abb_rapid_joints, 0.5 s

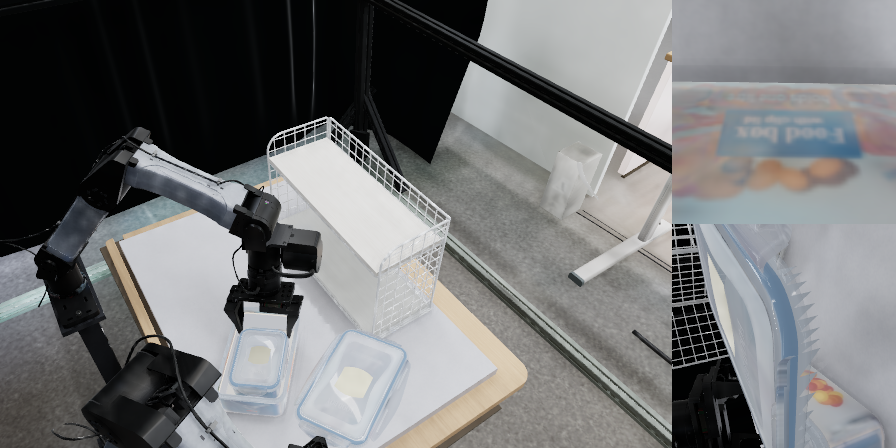R joints -64 111 68 -85 -60 -38, 238 -377 129, 64 66 -40, -31 -25 -92, 1. L joints -43 129 104 -65 18 -95, 285 -105 54, -20 -23 -95, 78 -62 -2, 89. Camera 64 -687 901, 40 61 -69, 84 -54 0
T_ROB_R: MoveAbsJ [-63.6,110.5,68.2,-84.8,-59.9,-38.3], vmax, fine, tool0;
T_ROB_R: g_MoveTo 1.3;
T_ROB_L: MoveAbsJ [-42.9,128.9,104.4,-65.1,17.9,-94.9], vmax, fine, tool0;
T_ROB_L: g_MoveTo 88.9;

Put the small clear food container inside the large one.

T_ROB_R: g_MoveTo 0.0;
T_ROB_L: MoveAbsJ [-41.2,127.2,110.7,-73.2,17.9,-93.1], vmax, fine, tool0;
T_ROB_L: g_MoveTo 94.6;
